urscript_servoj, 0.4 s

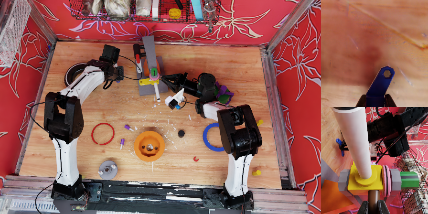R joints 17 125 65 61 -56 -88, 456 -29 147, 32 95 0, 2 -1 100, 13. L joints -13 131 103 -37 -9 -15, 531 213 35, 44 6 -90, 9 -100 -3, 19. Camera 24 -38 890, 38 2 -93, 5 -100 -1
servoj([0.2918, 2.1859, 1.1369, 1.0597, -0.9768, -1.5372]) # right
rq_move(219) # right
servoj([-0.2242, 2.2947, 1.8049, -0.6542, -0.1536, -0.2603]) # left
rq_move(202) # left

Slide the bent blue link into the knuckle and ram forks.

rq_move(229) # right
servoj([-0.3730, 2.1370, 1.8209, -0.7963, -0.2440, -0.4700]) # left
rq_move(255) # left
